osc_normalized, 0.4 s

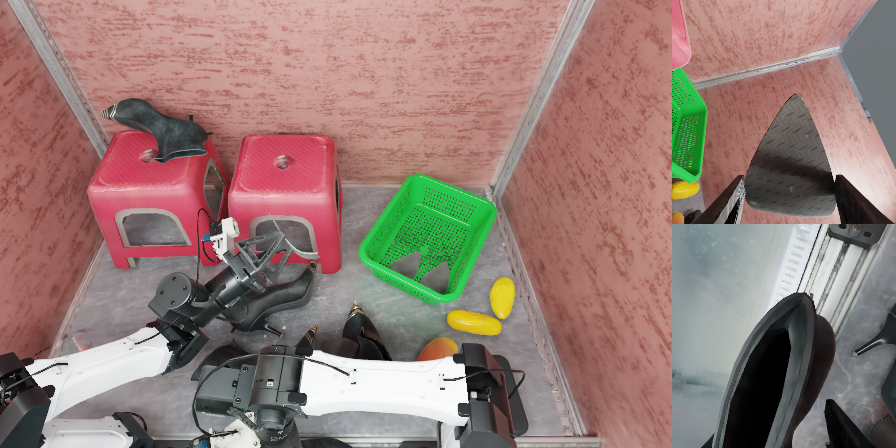R -7 30 173, -21 15 -97, 93 35 -15, 53. L 291 21 326, 58 -77 28, -31 12 94, 65. Camera -121 -69 891, 63 -1 -78, 0 -100 1

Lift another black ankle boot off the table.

[0.313, -0.096, 0.470, 0.222, 0.144, -0.458, 0.75, -0.010, 0.086, -0.079, 0.437, -0.724, 0.007, -0.27]
